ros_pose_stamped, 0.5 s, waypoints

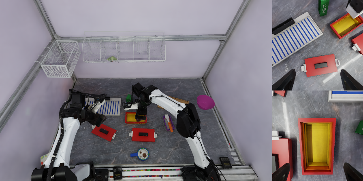R 348 34 89, 1 26 -97, 100 -2 0, 94. L 283 263 184, 46 -33 -82, -58 -81 0, 82. Camera -118 63 894, 64 -2 -77, -2 -100 1
right_pose: {position: {x: 0.3483, y: 0.0336, z: 0.0888}, orientation: {x: -0.707, y: -0.695, z: -0.092, w: 0.090}}
right_gripper: {position: 0.0940}
left_pose: {position: {x: 0.2832, y: 0.2627, z: 0.1844}, orientation: {x: 0.909, y: -0.291, z: 0.283, w: 0.090}}
left_gripper: {position: 0.0819}

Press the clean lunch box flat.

right_pose: {position: {x: 0.3505, y: 0.0416, z: 0.0688}, orientation: {x: -0.709, y: -0.693, z: -0.093, w: 0.089}}
right_gripper: {position: 0.0948}
left_pose: {position: {x: 0.2837, y: 0.2630, z: 0.1863}, orientation: {x: 0.909, y: -0.291, z: 0.285, w: 0.089}}
left_gripper: {position: 0.0824}
